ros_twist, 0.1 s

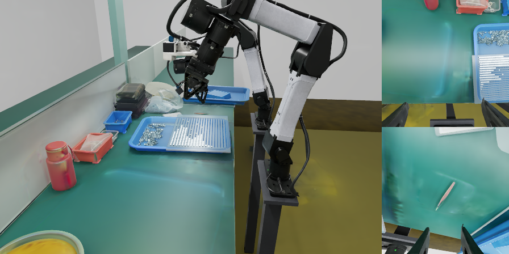R 296 -303 74, -18 -6 -98, 38 -92 -1, 38. L 275 274 302, 46 -1 -89, 0 -100 2, 92. Camera 173 1017 527, 12 -90 -41, -99 -13 0

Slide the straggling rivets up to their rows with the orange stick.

right_twist: {linear: {x: 0.005, y: 0.005, z: -0.034}, angular: {x: 0.00, y: 0.00, z: 0.02}}
right_gripper: {position: 0.037}
left_twist: {linear: {x: 0.000, y: 0.000, z: 0.000}, angular: {x: 0.00, y: 0.00, z: 0.00}}
left_gripper: {position: 0.092}
